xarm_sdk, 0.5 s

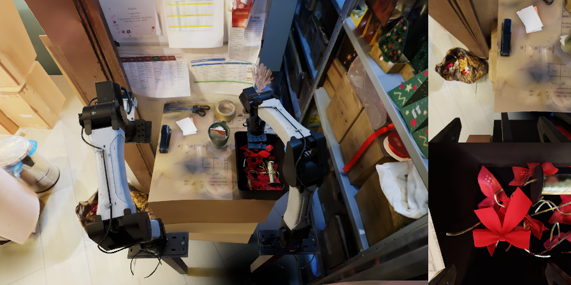R 354 -137 132, 7 -9 -99, -100 2 -7, 89. L 270 274 300, 43 0 -90, 1 -100 0, 79. Camera -172 39 921, 55 -1 -83, -2 -100 0
right.set_servo_cartesian([353.8, -137.1, 131.6, -175.8, -5.3, -91.8])
right.set_gripper_position(801)
left.set_servo_cartesian([270.1, 274.0, 300.5, 179.8, -25.6, 0.6])
left.set_gripper_position(710)

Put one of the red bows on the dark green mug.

right.set_servo_cartesian([353.7, -138.4, 92.2, -175.9, -5.4, -91.9])
right.set_gripper_position(797)
left.set_gripper_position(713)
